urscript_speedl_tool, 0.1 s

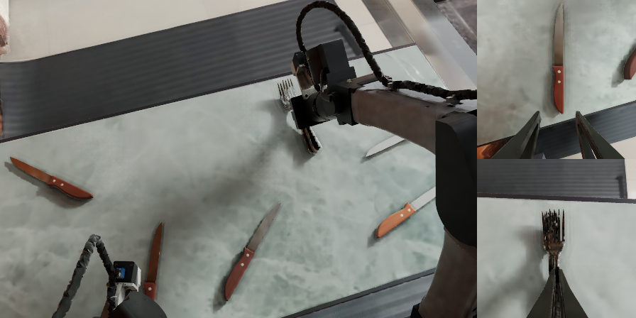R 141 663 452, -17 86 48, 94 1 33, 7. L -164 634 21, 1 94 34, 100 0 -3, 52. Camera 701, 0 89 45, 100 0 0

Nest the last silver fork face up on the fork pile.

speedl(in_tool([-0.003, -0.002, -0.002, 0.00, 0.00, 0.00]), a=5) # right
rq_move(255) # right
speedl(in_tool([0.000, 0.000, 0.000, 0.00, 0.00, 0.00]), a=5) # left
rq_move(113) # left
